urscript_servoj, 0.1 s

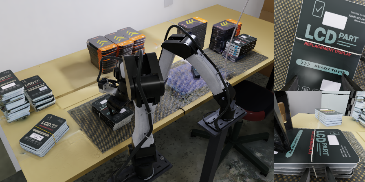R joints 22 136 60 53 -71 -23, 356 86 36, -7 99 -12, 100 8 3, 21. L joints -24 87 51 -39 -13 -43, 289 143 65, 33 11 -94, 35 -94 1, 66. Camera -434 589 816, 63 -48 -61, -61 -79 -1
servoj([0.3857, 2.3816, 1.0552, 0.9268, -1.2346, -0.4023]) # right
rq_move(196) # right
servoj([-0.4236, 1.5200, 0.8884, -0.6852, -0.2281, -0.7437]) # left
rq_move(73) # left

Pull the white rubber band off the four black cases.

servoj([0.4177, 2.3939, 1.0765, 0.9477, -1.2261, -0.3281]) # right
rq_move(203) # right
servoj([-0.4047, 1.5331, 0.8488, -0.6531, -0.2278, -0.7232]) # left
rq_move(72) # left
